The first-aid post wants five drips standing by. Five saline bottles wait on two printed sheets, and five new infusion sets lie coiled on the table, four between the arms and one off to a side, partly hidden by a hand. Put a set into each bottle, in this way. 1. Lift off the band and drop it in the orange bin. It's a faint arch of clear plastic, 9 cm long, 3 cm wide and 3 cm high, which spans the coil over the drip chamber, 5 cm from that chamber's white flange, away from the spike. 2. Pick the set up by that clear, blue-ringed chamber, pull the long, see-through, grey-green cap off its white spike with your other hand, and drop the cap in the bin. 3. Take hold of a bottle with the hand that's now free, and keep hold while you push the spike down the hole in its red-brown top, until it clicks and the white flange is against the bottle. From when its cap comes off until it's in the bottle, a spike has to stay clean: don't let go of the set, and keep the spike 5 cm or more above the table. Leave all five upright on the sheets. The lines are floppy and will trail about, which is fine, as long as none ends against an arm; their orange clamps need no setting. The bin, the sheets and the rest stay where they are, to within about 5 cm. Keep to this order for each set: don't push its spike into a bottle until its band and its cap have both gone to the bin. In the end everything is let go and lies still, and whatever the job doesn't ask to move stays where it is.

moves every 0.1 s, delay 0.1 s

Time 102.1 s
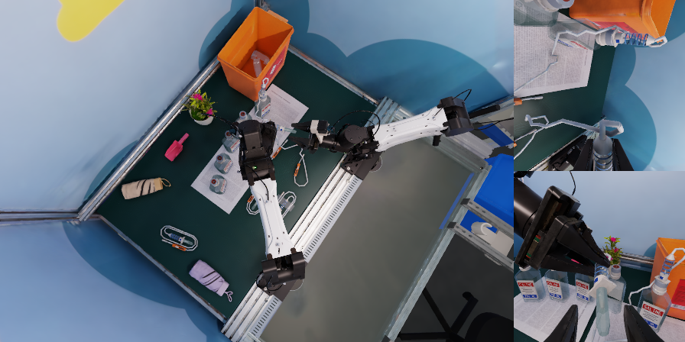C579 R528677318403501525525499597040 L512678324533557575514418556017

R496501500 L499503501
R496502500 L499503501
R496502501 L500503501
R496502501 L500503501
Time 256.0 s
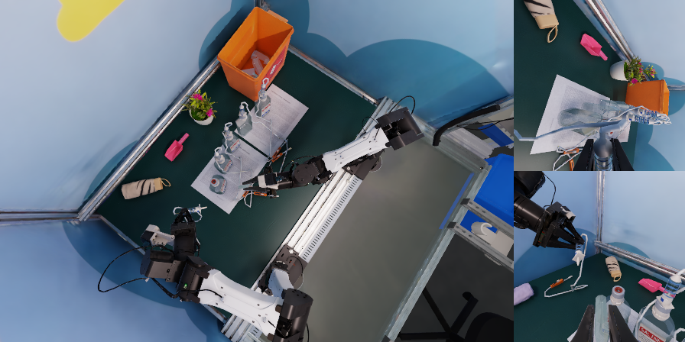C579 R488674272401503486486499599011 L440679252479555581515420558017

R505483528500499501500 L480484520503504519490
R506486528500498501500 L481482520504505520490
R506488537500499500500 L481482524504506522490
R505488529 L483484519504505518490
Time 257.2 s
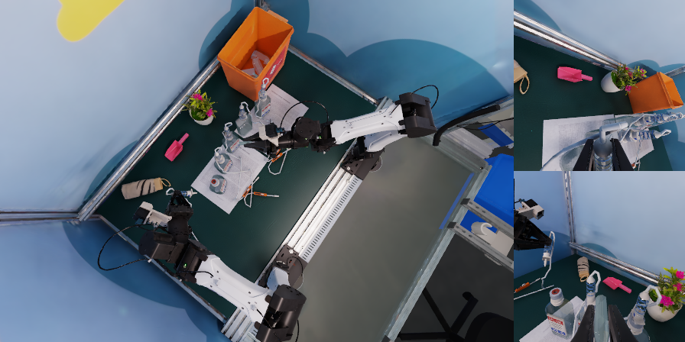C579 R489668307400504494494500600011 L434675266475542587553431549017

R505482525500498502500 L508485506504506518490
R505480525501498502500 L513480505505507520490
R504477533501499502500 L519481504505508522490
R504475527501499503500 L516480504505507518490
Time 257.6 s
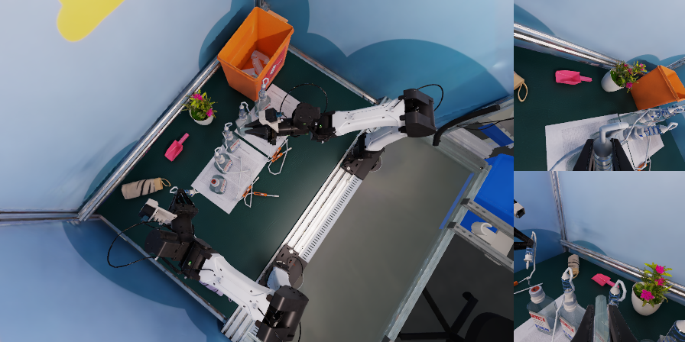C579 R490668319400507497497501600011 L437676267475539588562437546017

R504474524501498504500 L518479503506507519490
R504476525501497503500 L522480501506508520490
R504476535501499503500 L529482499506510521490
R503477526502499503500 L523481501505508518490
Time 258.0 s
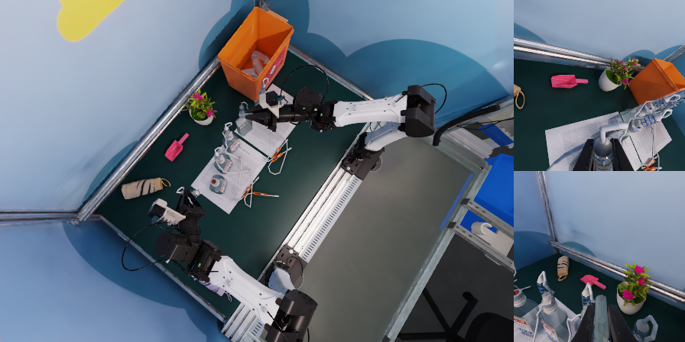C579 R490665330400506500500502600011 L442675267475535590572445541017

R502481524502498502500 L523480501506508519490
R501485526502498501500 L525482501506509519490
R501485535 L531484498505510520490
R500490528 L524483500505508517490
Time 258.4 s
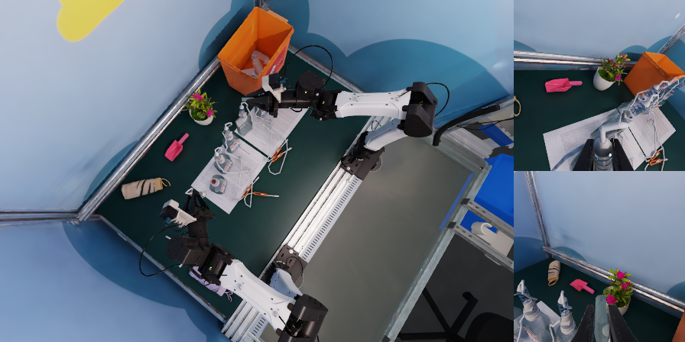C579 R491660341400504503503502600011 L449674266477530592581454536017

R499493526501498500500 L522483503505508518490
R499494527501498499500 L521486506505509519490
R498491535502499500500 L523489506505509520490
R500491529 L518488505505508517490
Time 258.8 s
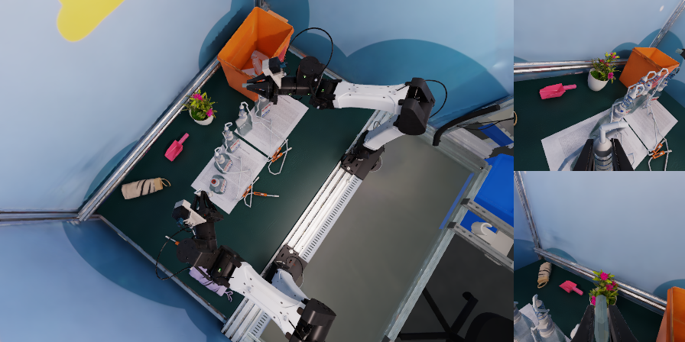C579 R492659353400505505505502600011 L455672266479526594589464529017

R500493527502499500500 L513487510506508518490
R499494528 L510488516506508519490
R499493538502499499500 L510492520506509520490
R500494529 L507495516505507516490
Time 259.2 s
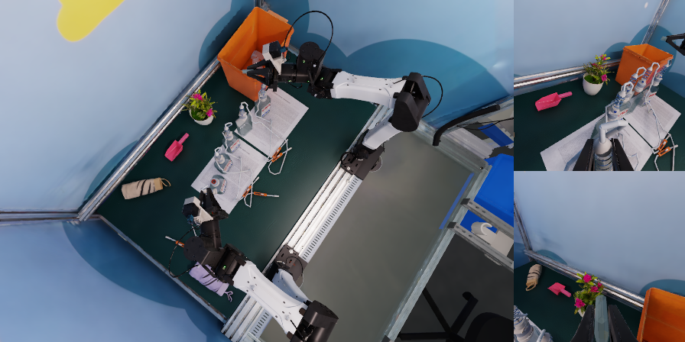C579 R492658364400505508508503600011 L459671269483521596594476522017

R500497527502499499500 L501497518504506516490
R500498528502499499500 L499497522505506518490
R499499537 L499498528505507520490
R500499530 L498494522505505517490
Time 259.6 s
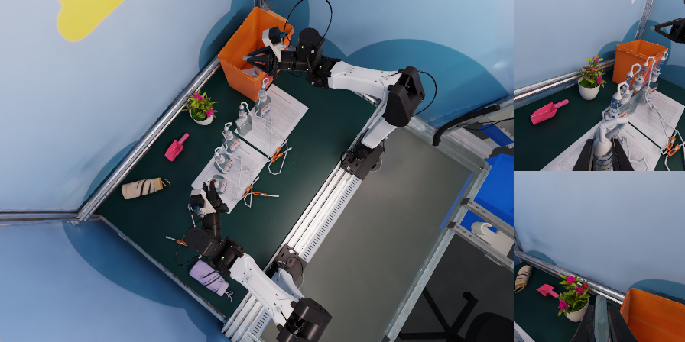C579 R492658376401505511511503599011 L461674275488519597598486515017

R500503528502499499500 L497487512506502514490
R500506528503499500500 L496481505506500511490
R499507533503499500500 L497481503506500509490
R501506529 L497484503505500507490
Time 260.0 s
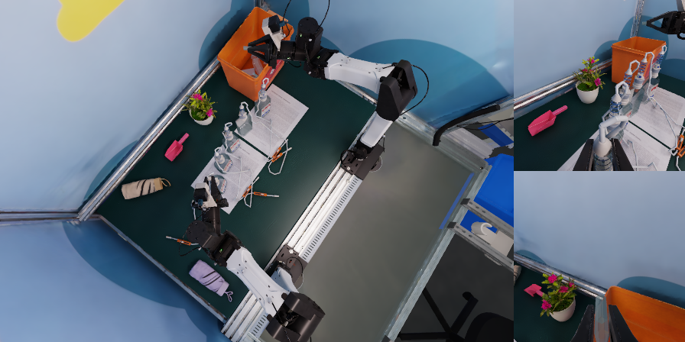C579 R492662388401507514514504599011 L461675279490517598599493511017

R500503524503499501500 L498485502504500506490
R499498517504499502500 L498487502504500505490
R498496516505499502500 L499490502503500504490
R499497516505499502500 L499493501502500503490
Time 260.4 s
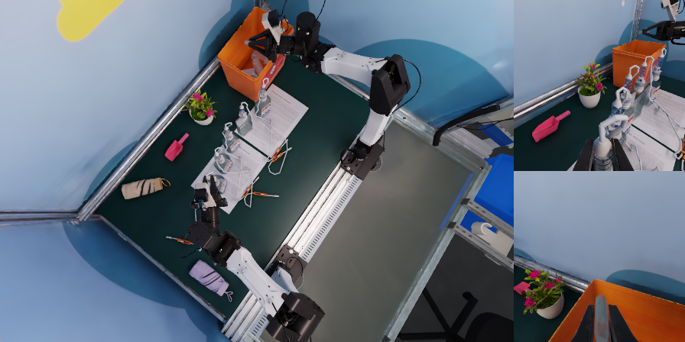C579 R493665395402508515516505599011 L460673279490514598599497511017

R500497514505499502500 L500496501
R500495512504498502500
R499495510504498502500
R499494510505498502500
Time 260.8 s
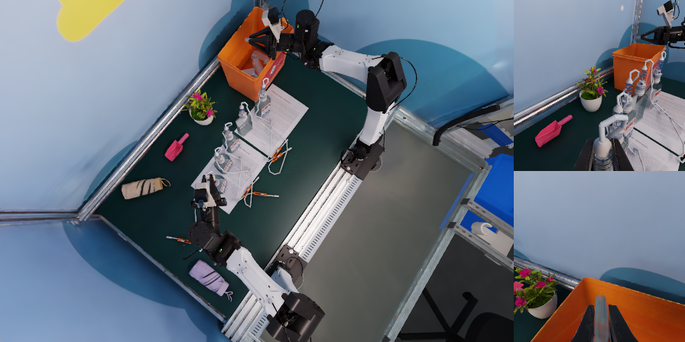C579 R493667399402508516517504598011 L460671279490512599599499511017

R499495509504499502500
R499496509504499501500
R499494507504499501500
R499493505504498502500
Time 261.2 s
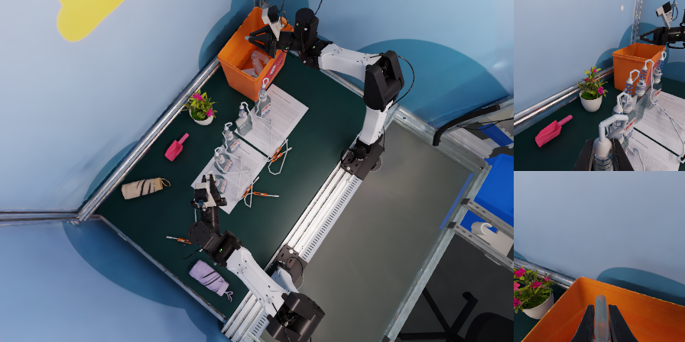C579 R493668402402508517517504598011 L460671280490512599599499511017

R500494503504498501500
R500495502504498501500
R500494502504498501500
R499494502504498501500
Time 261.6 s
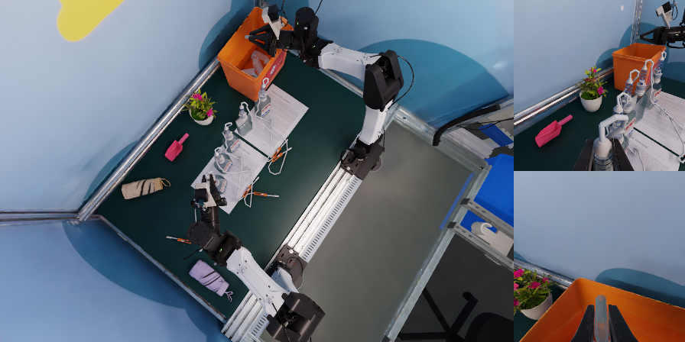C579 R493667402402508517517504598011 L460671280490512599599499511017

R499495502503499501500
R500497501
hold
hold
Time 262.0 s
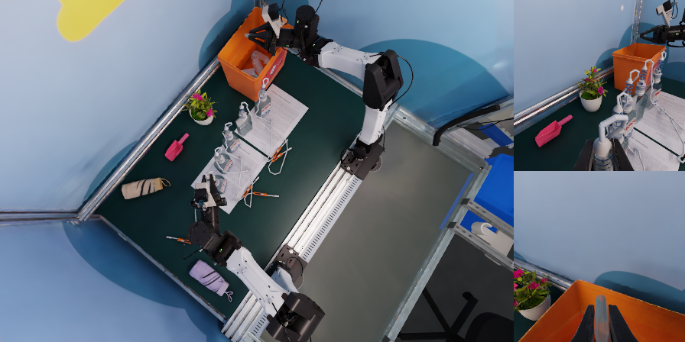C579 R493666403401507516516501599011 L460671280490512599599499511017

hold
hold
hold
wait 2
R500500500500500500534
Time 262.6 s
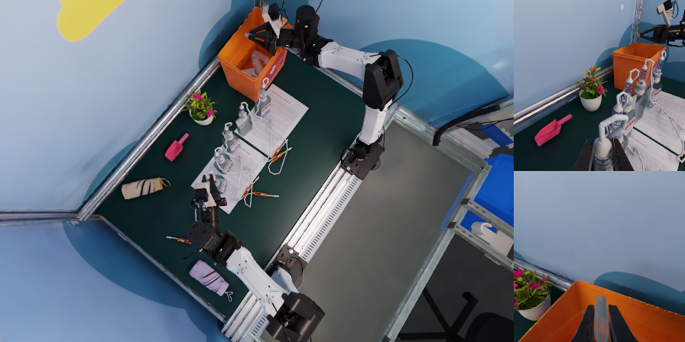C579 R493666403401506516516501599011 L460672280490513599599499511017

R500501500500500500534
R500501500500500500520
hold
hold
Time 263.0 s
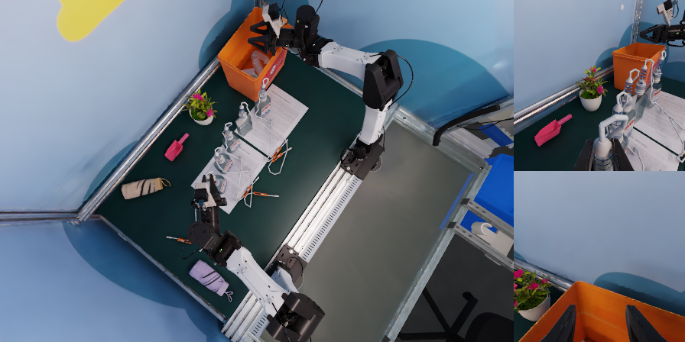C579 R493666403401506516516500599043 L460672280490513599599499511017

hold
R500498489
R501495478499498500500
R501492464
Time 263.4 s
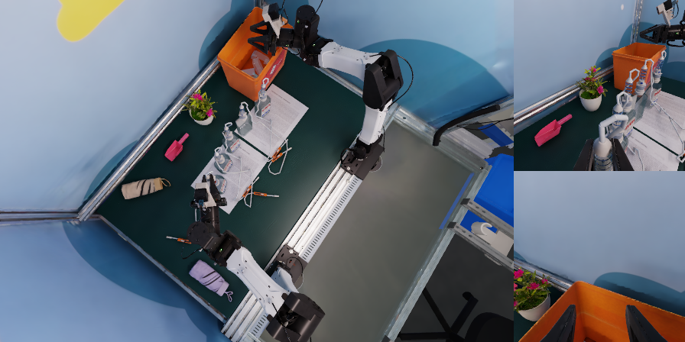C579 R493666403401506516516501599043 L460672280490513599599499511017

R503482453500497501500
R502470445502496503500
R503469459503498503500
R504474463502499503500
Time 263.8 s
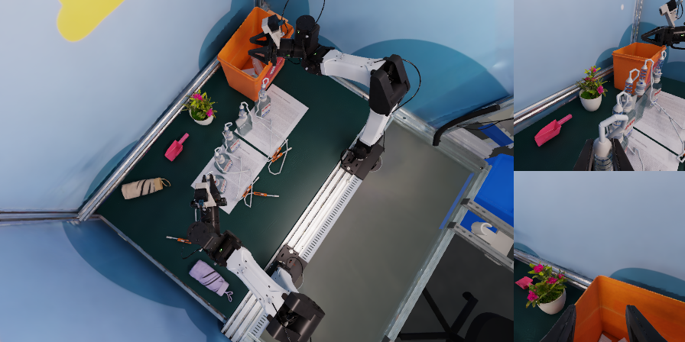C579 R493666391401508511511502599043 L460672280490513599599499511017

R504481462500499501500
R504485454
R503484463
R505483463500499501500
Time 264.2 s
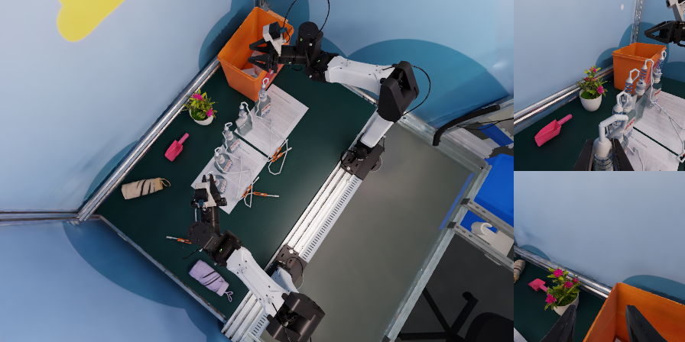C579 R493661379401506509509500600043 L460672280490513599599499511017

R505486463
R506490455498499499500
R504490463
R505490463
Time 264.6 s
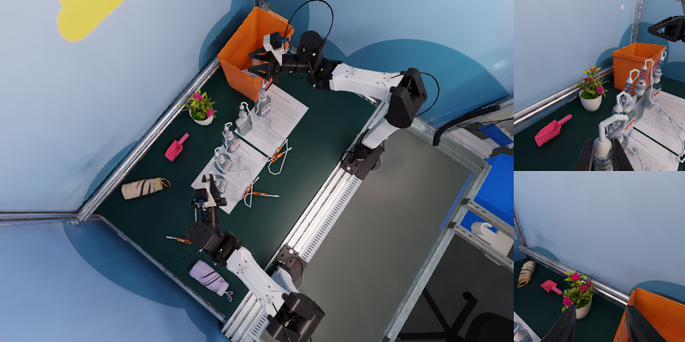C579 R493657368400505506506499600043 L460672279490513599599499511017

R504494463498500499500
R504498456497499499500
R504496464
R504498466
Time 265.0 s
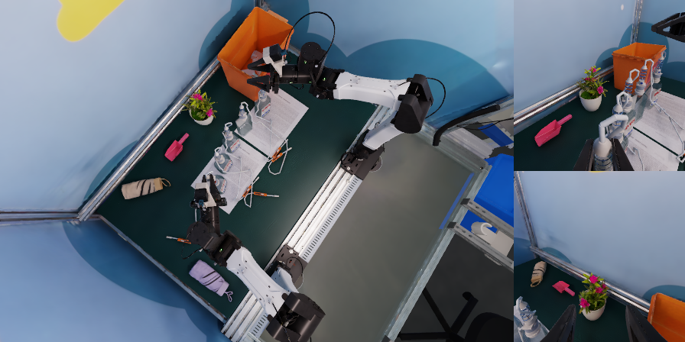C579 R492656356400505503503498600043 L460672279490513599599499511017

R503500465498500499500
R502503457
R503499466
R503501468498500501500
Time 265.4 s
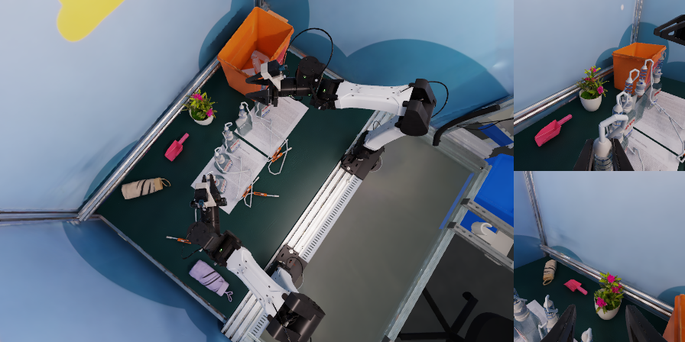C579 R491657344400506500499499600043 L460672279490513599599499511017

R502503468
R501506461498500501500
R502500467
R502499471499500503500
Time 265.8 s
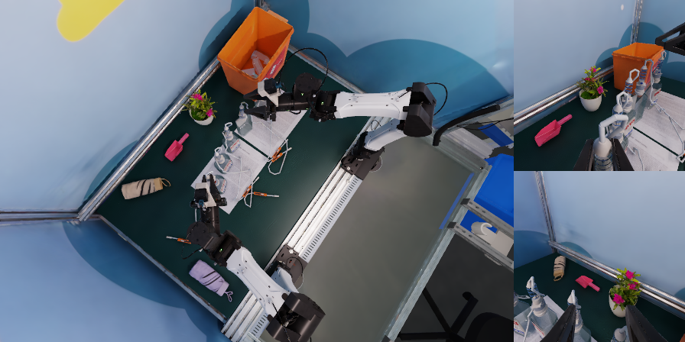C579 R489662333400509497497499600043 L460672279490513599599499511017

R501501471499501504500
R499507465499500504500
R500504470499500503500
R497508474499500503500
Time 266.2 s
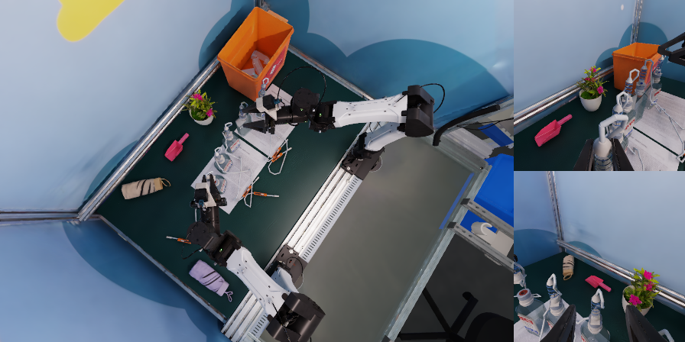C579 R488664322400507494494499600043 L460672279490513599599499511017

R495514474
R493523468498500501500
R495519473
R495517476
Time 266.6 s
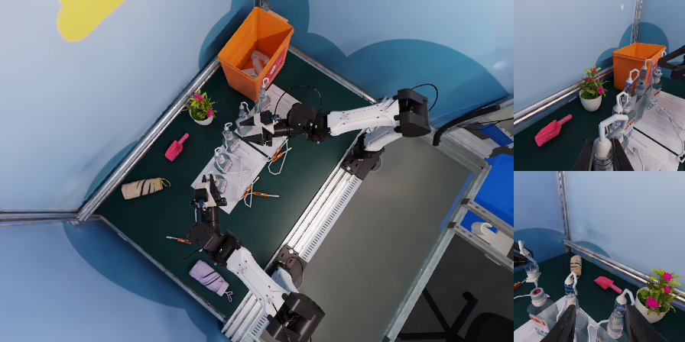C579 R486669313401507492492498600043 L460672279490513599599499511017

R495515475498501502500
R493521469498500502500
R496518474
R496518476498500501500
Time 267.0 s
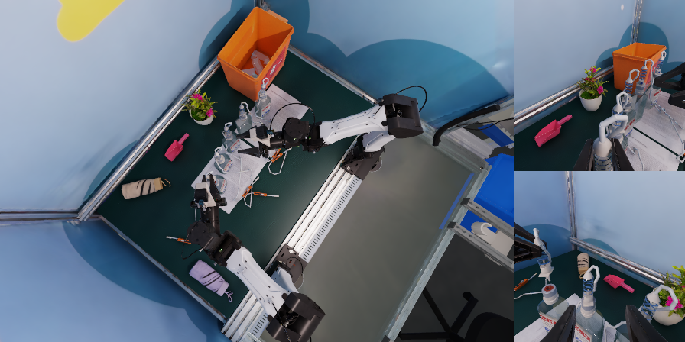C579 R483676304401507490489498599043 L460672279490513599599499511017

R496516475498500502500
R494520468498500502500
R496516474
R495514475498500502500
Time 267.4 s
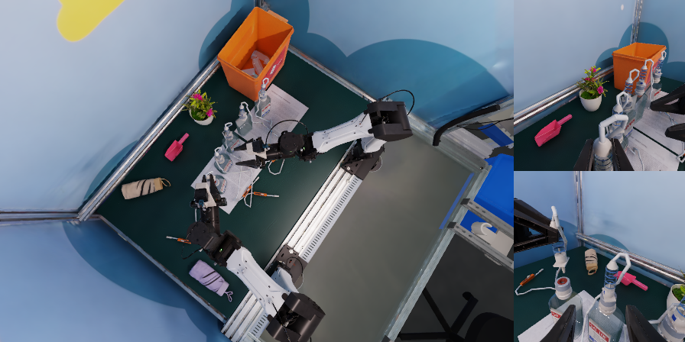C579 R480683295401508487487498599043 L460672279490513599599499511017

R494510475497500503500
R492512471497500504500
R493509474497499503500
R490504481498500504500
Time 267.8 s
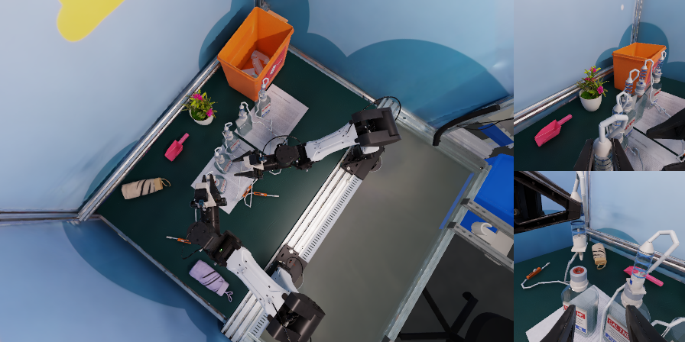C579 R478691287401509485485498599043 L460672279490513599599499511017

R488498489497501504500
R487498490497500504500
R489501491498500503500
R492502490498500502500
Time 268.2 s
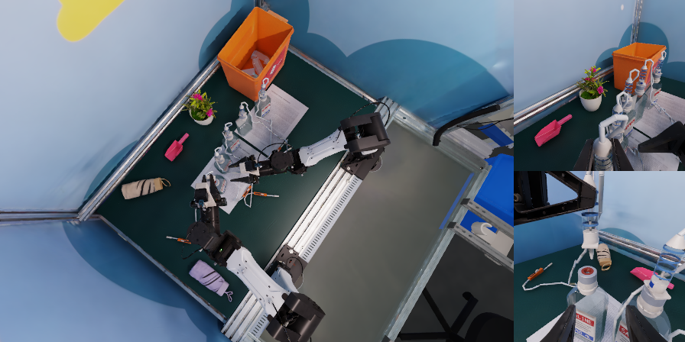C579 R474694284401507485485498599043 L460672279490513599599499511017

R493501490
R495500490
R495499491498499502500
R495500491
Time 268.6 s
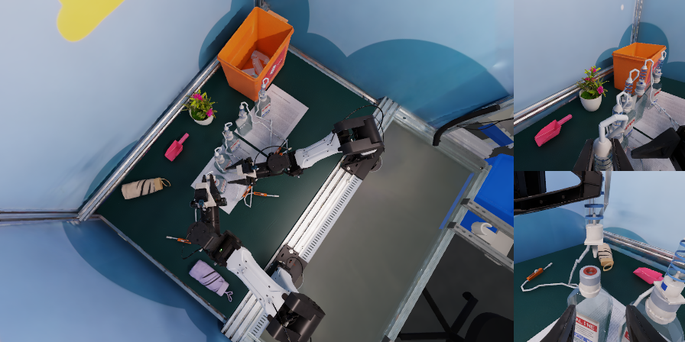C579 R472696282401507484484498599043 L460672279490513599599499511017

R495501491
R497499492
R499497492
R501496493
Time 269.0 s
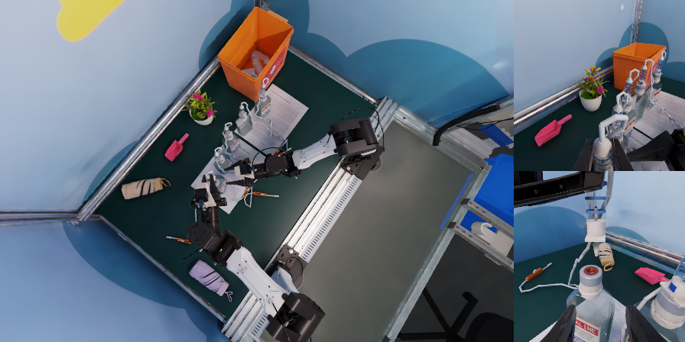C579 R470698281401506484484498599043 L460672279490513599599499511017

R501495493
R501496493
R501496493
R500496494
R500497498
hold
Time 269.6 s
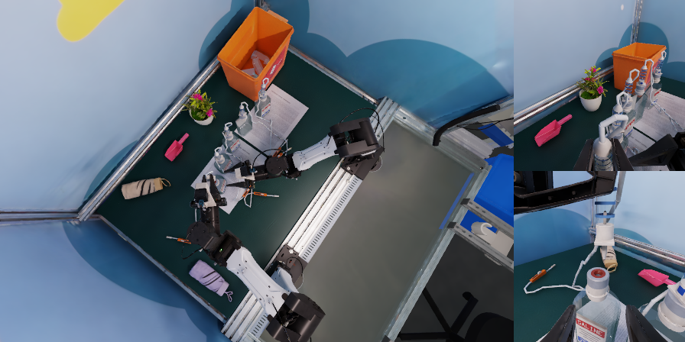C579 R470697279402505483483499598043 L460672279490513599599499511017

hold
hold
hold
R494500499 L500502499
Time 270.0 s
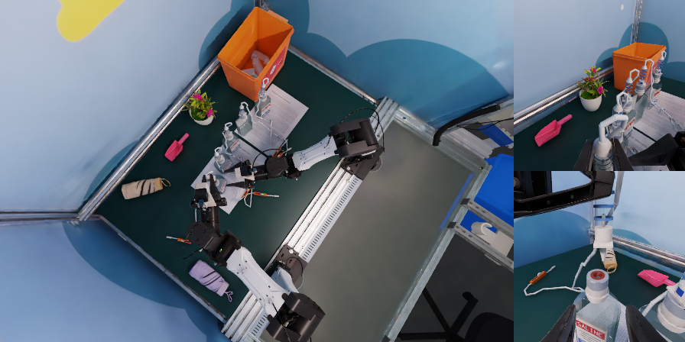C579 R470696280401505483483499599043 L460672279490513599599499511017

R489500497 L500504499499500499490
R482501495 L499506498
R481505496 L500507498
R483509496501500497500 L500508497498500499490
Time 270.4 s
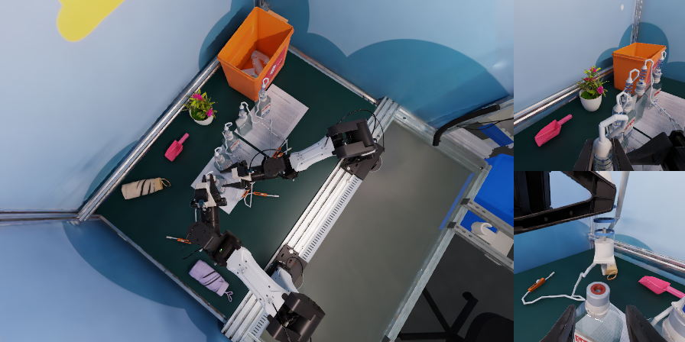C579 R466694278401501484484500599043 L460672279490513599599499511017

R489511498501500496500 L500508497
R491511498501500495500 L500509497
R491510499501500496500 L500509497
R490509499501500496500 L500509497
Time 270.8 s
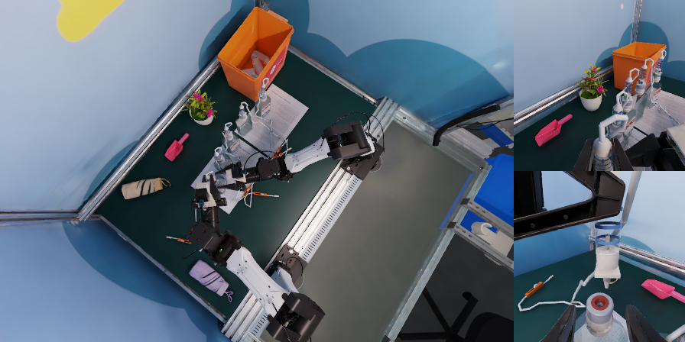C579 R462694277401501483483500599043 L460672279490513599599500510017

R490511499501500496500 L500509497
R491512500501500496500 L500510497498500499490
R492511500501500496500 L500510497
R495511500501500496500 L500508498
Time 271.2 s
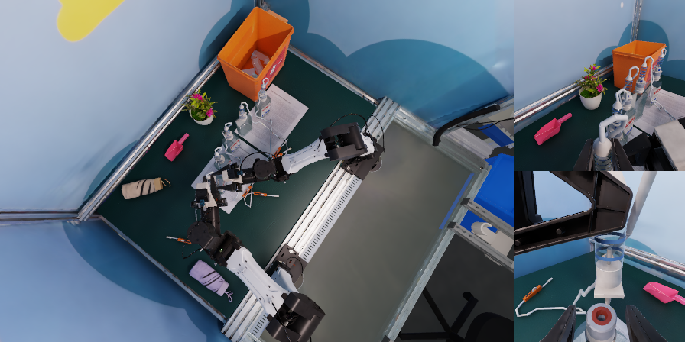C579 R459694277401501483483500599043 L460673279490514599599500510017

R497510500501500496500 L500506498
R499509501501500496500 L500505498
R499509501501500496500 L500505498
R499509501501500497500 L499505498
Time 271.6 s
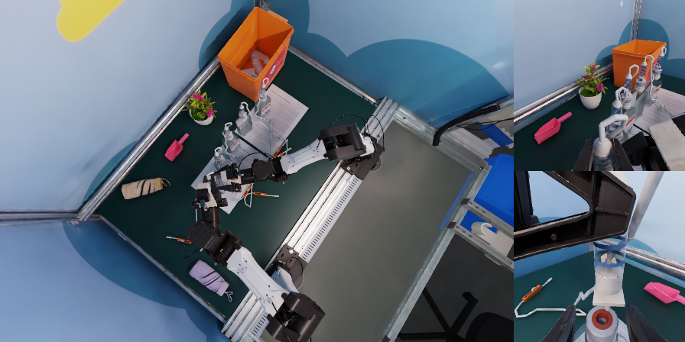C579 R459694276401502483483500599043 L460673279490514599599500510017

R499508501501500497500 L499504498
R499507501 L499503499
R499505500 L500502500
R500503500
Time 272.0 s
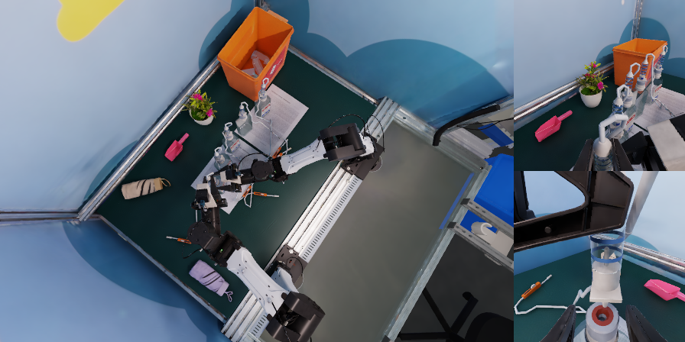C579 R458696276401504484483500599043 L460674279489515598599499511017

hold
hold
hold
R500500499501499500476 L500501499
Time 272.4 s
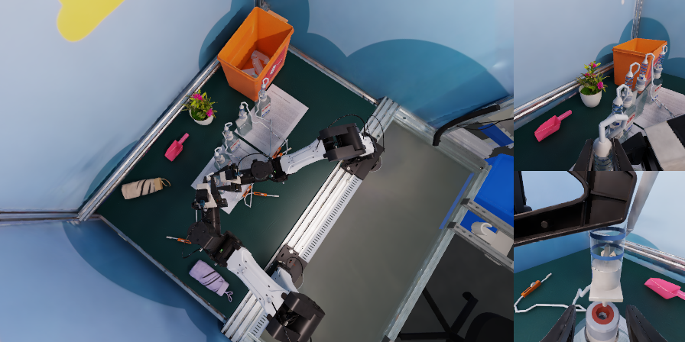C579 R458697276401505484483500599043 L460674279490515598599499511017

R500500500501499500476 L500501497
R500500500501499500486 L499501497
R500500500501500500492 L499501498
R500500500500500500493 L500503499
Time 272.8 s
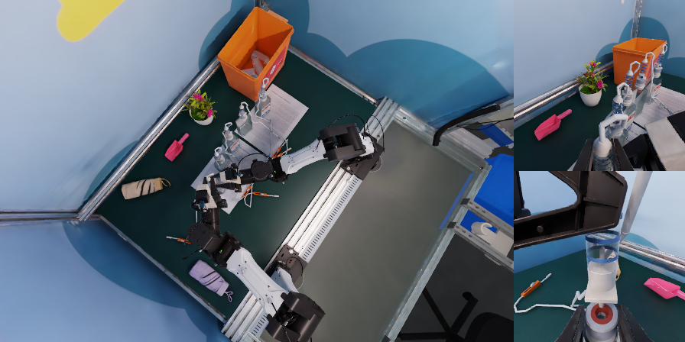C579 R458697276401505484484500599028 L460675278490515598599499511017

R500500500500500500493 L500507500
L500511500
L499511501
L498512501
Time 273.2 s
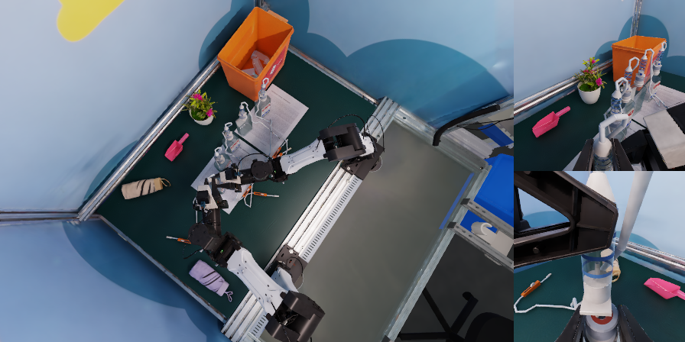C579 R458697276401505484484500599028 L461677278490515598599498510017

L498515501
L498516501
L499514501
L499513500498500497490
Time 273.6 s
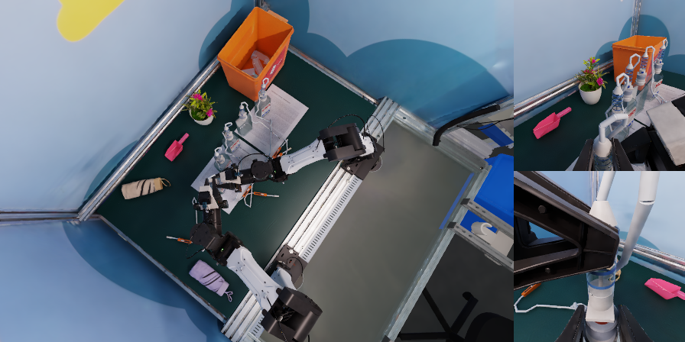C579 R458696276402505483483499599028 L460679278490514599599500510017

L500513500498499496490
L500515499497499495490
L500517499496499494490
L499516499496499494490
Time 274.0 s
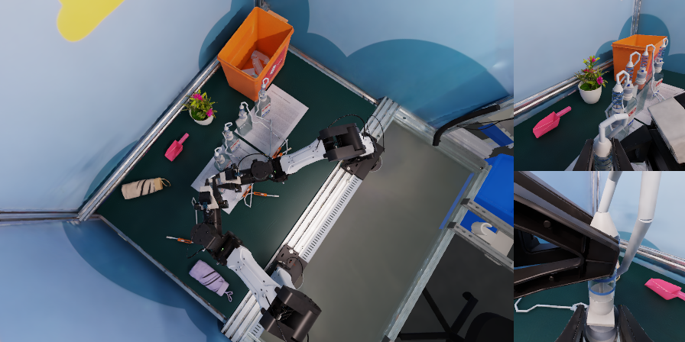C579 R458696276402505483483499599028 L460680278490514599599500510017

L499516499496499494490
L500515499496499494490
L500515499496499494490
L500515499496499494490
L500515499497499495490
L500515499497499495490
L500514499497499495490
L500507499498500497490
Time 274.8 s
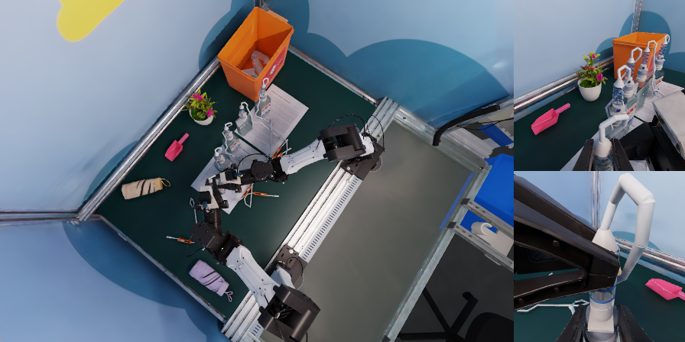C579 R458696276402505483483499598028 L460682278490515598599499510017

L500507499498499496490
L500507499498499497490
L500506499498500497490
L500506499498500497490
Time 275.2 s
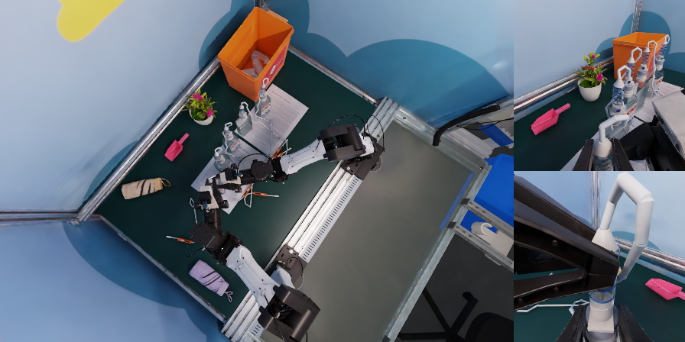C579 R458697276402505483483499598028 L460682278490515598599499510017

L500506499498500497490
L500506499498500497490
L500506500498500497490
L500506500498500497490
L500506499498500497490
L500506499
L500506500
L500506500
R500500501500500500522 L500506499
R500500501500500500522 L500506499
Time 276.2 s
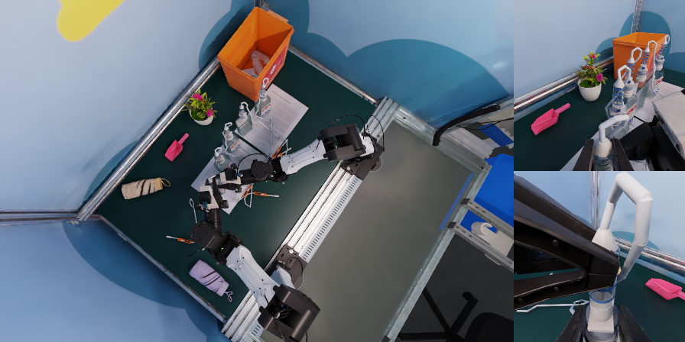C579 R458697276402505483483500599031 L460682278490515598599499511017

R500500500501500500515 L501506500
L501506500
L501506500
L501506500
R508497500 L501506500
R515495502 L501506500
R530492504 L501506500
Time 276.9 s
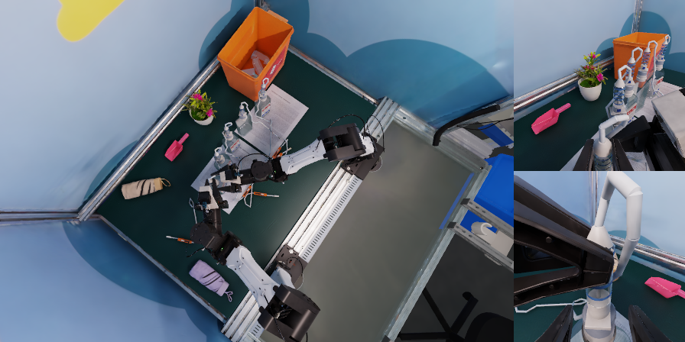C579 R459698276402506484484500599048 L460682278490515598599499511017

R541481506500499503500 L501506500
R539469505500499506500 L501506500
R535464503499499508500 L501497501501500501490
R533465502499499508500 L501489502504501505490
